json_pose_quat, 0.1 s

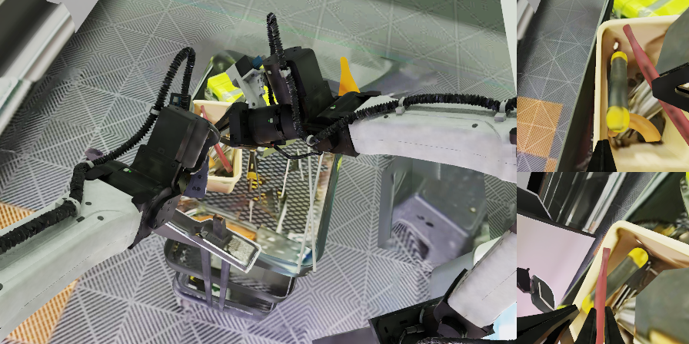R 390 -17 111, 39 68 -62, 22 -72 -66, 8. L 356 50 92, 61 -22 -76, -34 -94 0, 0. Camera 49 76 639, 42 -24 -88, -27 -95 13
{"right": {"position": [0.390, -0.017, 0.111], "rotation": [0.373, -0.899, -0.025, -0.230], "gripper": 0.008}, "left": {"position": [0.356, 0.050, 0.092], "rotation": [0.061, 0.925, -0.162, 0.338], "gripper": 0.000}}

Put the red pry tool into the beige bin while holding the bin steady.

{"right": {"position": [0.395, -0.011, 0.122], "rotation": [0.384, -0.887, -0.044, -0.252], "gripper": 0.000}}
